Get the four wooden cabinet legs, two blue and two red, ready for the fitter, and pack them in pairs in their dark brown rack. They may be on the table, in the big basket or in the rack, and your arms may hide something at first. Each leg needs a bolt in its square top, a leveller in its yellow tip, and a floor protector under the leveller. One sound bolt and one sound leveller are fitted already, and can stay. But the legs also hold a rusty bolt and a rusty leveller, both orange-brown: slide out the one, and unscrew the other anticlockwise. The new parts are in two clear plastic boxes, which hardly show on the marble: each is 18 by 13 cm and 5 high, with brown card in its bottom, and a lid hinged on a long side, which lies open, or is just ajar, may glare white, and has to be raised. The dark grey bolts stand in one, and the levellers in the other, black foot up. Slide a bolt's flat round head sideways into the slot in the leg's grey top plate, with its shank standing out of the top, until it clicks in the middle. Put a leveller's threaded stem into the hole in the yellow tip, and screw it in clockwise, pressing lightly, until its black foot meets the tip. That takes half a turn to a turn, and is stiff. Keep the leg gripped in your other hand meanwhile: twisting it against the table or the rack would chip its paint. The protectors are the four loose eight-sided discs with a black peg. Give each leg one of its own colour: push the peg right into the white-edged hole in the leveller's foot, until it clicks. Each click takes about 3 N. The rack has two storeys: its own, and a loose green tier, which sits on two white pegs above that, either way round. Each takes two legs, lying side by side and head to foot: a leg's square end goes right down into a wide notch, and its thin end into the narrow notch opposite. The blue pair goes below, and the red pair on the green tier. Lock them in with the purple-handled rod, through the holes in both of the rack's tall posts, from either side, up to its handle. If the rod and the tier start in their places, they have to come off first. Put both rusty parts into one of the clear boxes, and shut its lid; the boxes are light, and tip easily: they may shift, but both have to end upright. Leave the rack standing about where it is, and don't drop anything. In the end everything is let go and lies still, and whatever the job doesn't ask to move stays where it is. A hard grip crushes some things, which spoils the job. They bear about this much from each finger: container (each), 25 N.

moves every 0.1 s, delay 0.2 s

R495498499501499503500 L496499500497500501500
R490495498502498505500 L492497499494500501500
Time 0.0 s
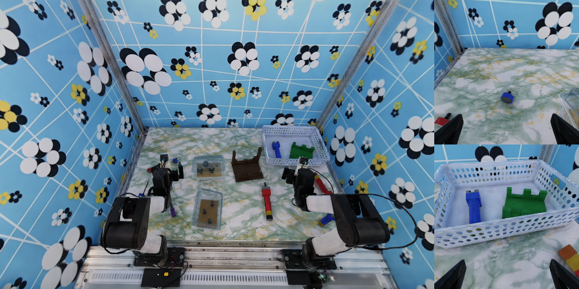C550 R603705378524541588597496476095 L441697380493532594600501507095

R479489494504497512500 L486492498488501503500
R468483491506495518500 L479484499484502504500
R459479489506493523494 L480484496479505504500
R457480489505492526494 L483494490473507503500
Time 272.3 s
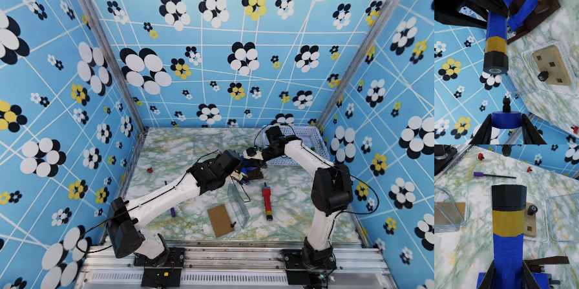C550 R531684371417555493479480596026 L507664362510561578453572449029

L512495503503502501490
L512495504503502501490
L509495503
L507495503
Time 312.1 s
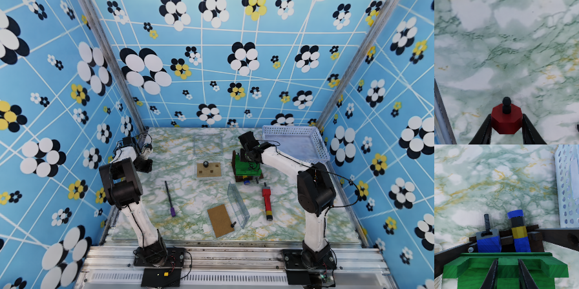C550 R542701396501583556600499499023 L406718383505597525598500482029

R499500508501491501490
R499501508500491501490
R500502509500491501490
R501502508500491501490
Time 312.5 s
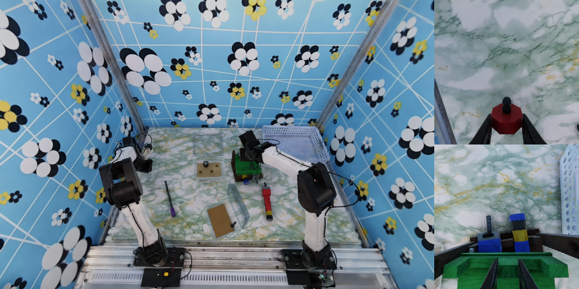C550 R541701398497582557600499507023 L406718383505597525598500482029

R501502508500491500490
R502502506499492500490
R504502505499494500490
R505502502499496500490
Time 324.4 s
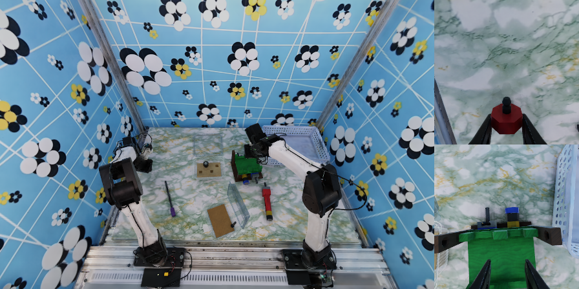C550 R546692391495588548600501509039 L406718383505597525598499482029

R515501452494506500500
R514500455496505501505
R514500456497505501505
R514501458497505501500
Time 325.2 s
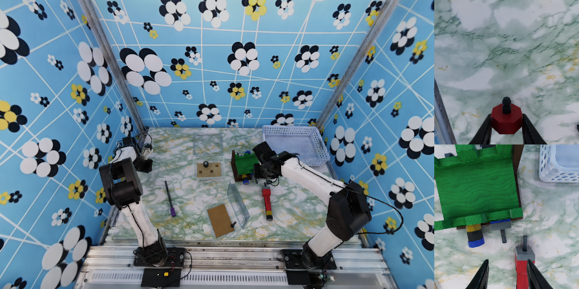C550 R556699362500594535600499501043 L406718383505597525598499482029

R511510465500503502500
R510511467500502501500
R506506478
R504504484
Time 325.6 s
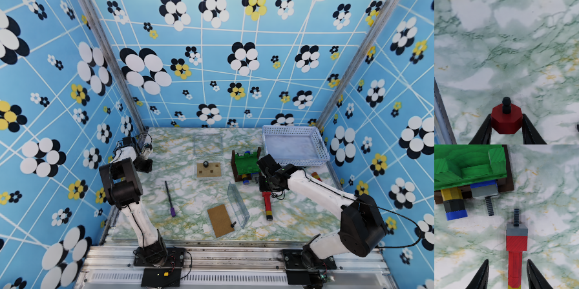C550 R561705349502595532600499499043 L406718383505597525598499482029

R503505488502501502500
R504507486
R503505488501501501500
R501503490
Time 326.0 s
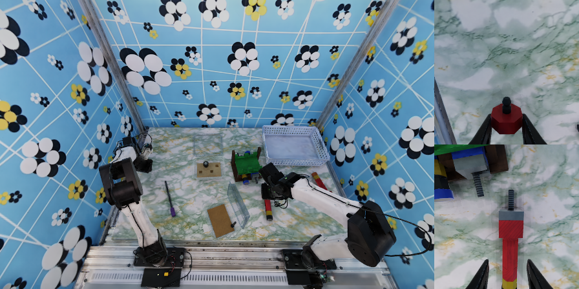C550 R563709343502595531600498498043 L406718383505597525598499482029

R500501492
R500499494
R500499496501501501500
R501500496
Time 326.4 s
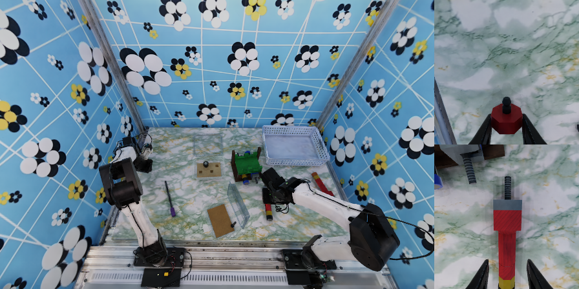C550 R564711340502595530600499498043 L406718383505597525598499482029

R501503495
R502503494
R500499496
R499496499
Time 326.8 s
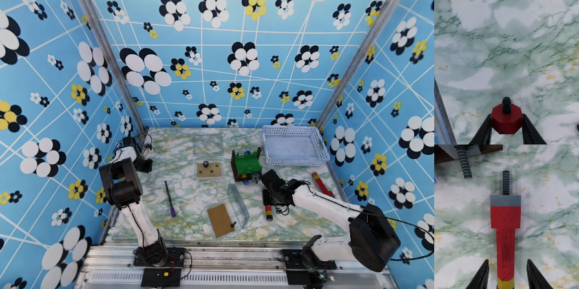C550 R564713339502595530600498498043 L406718383505597525598499482029

R498495500
R499495499
R499495499
R500496498
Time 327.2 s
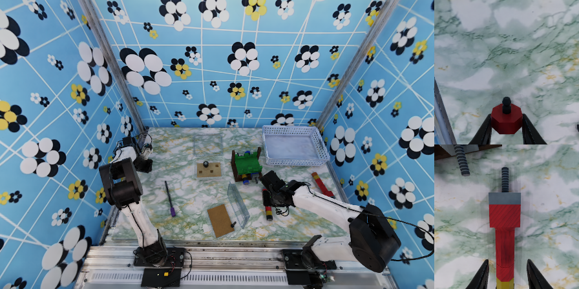C550 R564713339502595530600499497043 L406718383505597525598499482029

R500496499
R501498498
R501500498
R501501498
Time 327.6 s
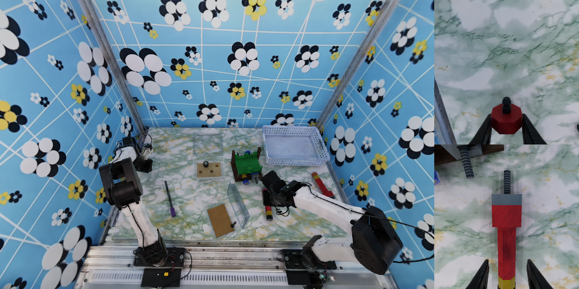C550 R564712339501595532600500497043 L406718383505597525598499482029

R501501499
hold
hold
R500503500
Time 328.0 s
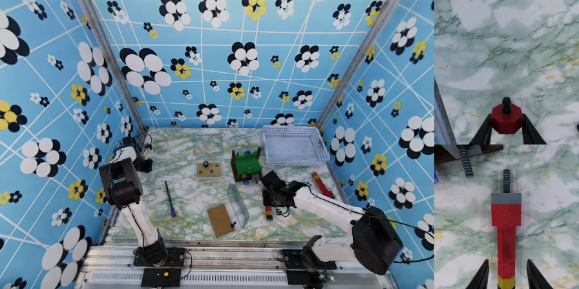C550 R564712339501595531600500497043 L406718383505597525598499482029

R500506501
R499513502498500500500
R498518504
R497516505
R497516505
R496513506
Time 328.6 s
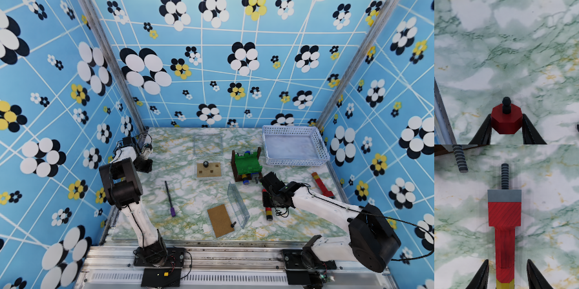C550 R564716338503596530600498497043 L406718383505597525598499482029

R496514506499500502500
R497512505
R497511505
R498511504
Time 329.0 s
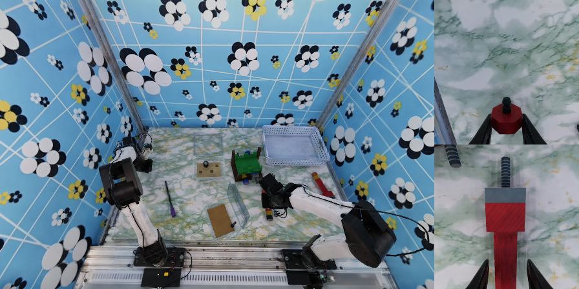C550 R564719339503596529600498497043 L406718383505597525598499482029

R498512504
R498511503
R498510504
R498507503
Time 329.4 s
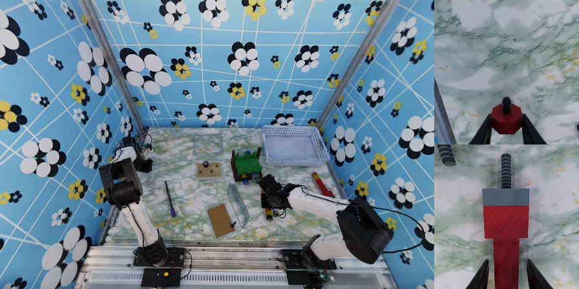C550 R564722339503596530600498497043 L406718383505597525598499482029

R498506503
R498505502
R498505501
R499505501
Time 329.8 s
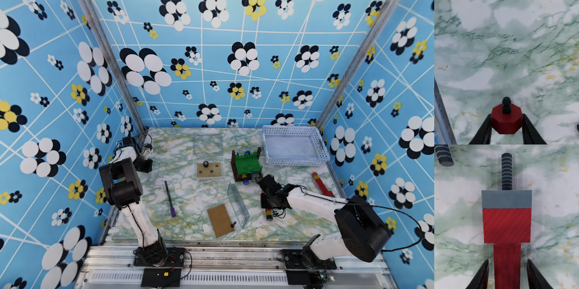C550 R564722340502595530600499497043 L406718383505597525598499482029

R499505501
R499504501499499501460
R499502500499499501460
R499501500500499500476
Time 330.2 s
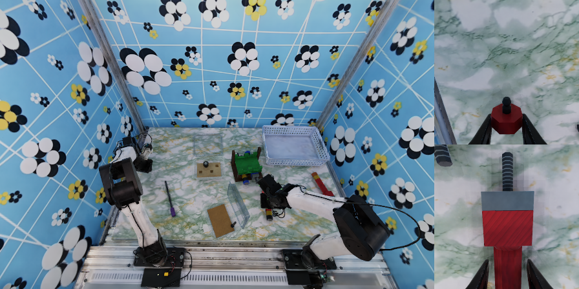C550 R563723340502596529600499497025 L406718383505597525598499482029

R499501500500499500476
R499500500500500500476
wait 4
R499497500 L502499499500501500490
R500493500 L505498498
R500482500500500501490 L516493495500504500490
R499472501500501502490 L526489492499506499490
R497461503501503505490 L537483488500508499490
R495454508503505507490 L542475488501508499490
